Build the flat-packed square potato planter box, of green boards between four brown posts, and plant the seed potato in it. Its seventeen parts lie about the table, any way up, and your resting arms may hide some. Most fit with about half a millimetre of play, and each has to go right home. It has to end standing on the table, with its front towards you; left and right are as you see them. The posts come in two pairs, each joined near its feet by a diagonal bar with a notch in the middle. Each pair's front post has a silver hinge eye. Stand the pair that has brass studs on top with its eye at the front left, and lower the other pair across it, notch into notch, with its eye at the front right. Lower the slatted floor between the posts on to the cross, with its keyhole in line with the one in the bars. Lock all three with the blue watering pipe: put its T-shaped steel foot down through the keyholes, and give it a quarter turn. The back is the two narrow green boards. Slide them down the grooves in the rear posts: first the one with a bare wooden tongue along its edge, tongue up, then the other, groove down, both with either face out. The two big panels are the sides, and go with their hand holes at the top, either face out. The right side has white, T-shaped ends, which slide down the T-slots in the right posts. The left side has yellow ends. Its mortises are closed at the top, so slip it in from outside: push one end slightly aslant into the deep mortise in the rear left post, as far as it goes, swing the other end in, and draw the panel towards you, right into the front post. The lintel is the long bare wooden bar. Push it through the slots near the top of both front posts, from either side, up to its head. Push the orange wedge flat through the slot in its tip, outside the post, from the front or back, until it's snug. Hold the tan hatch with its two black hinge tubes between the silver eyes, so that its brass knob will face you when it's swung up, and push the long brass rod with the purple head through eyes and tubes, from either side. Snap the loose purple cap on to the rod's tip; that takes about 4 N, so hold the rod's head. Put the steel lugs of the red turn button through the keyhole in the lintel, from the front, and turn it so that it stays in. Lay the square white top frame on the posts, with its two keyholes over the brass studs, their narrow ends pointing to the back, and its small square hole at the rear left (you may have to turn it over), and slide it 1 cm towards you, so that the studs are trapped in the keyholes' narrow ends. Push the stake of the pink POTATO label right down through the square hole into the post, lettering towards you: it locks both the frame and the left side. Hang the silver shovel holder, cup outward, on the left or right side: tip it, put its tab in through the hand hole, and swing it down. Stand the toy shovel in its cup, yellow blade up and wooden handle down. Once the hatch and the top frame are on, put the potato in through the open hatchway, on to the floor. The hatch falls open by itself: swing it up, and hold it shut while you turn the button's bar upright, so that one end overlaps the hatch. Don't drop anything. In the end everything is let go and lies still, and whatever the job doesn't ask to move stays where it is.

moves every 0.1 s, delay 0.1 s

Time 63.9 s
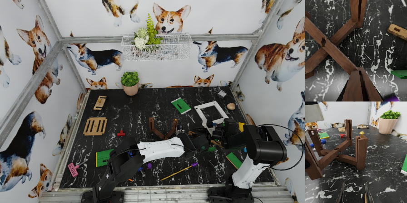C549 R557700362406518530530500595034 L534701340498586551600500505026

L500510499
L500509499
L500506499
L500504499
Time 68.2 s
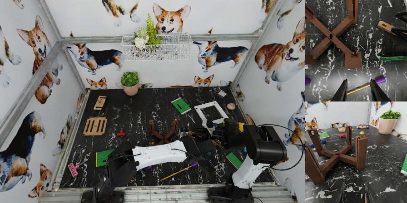C549 R557700362406518530530500595034 L536688332501586551600497504035

L448473516494500503500
L460485510494501503500
L464490509494503502500
L465493510494504501500
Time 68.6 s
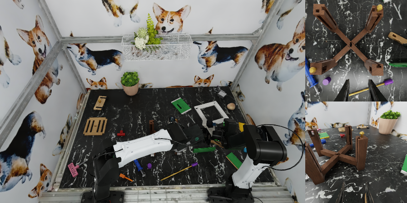C549 R557700362406518530530500595034 L522680338498588547600498508030

L458493514494504500500
L468490513496503498500
L471491513496504497500
L472495513496504497500
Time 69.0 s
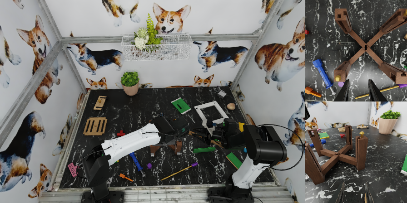C549 R557700362406518530530500595034 L510680342495591541600502508030

L464499516495504498500
L471497513496503497500
L473496513497504496495
L473497513497505496495
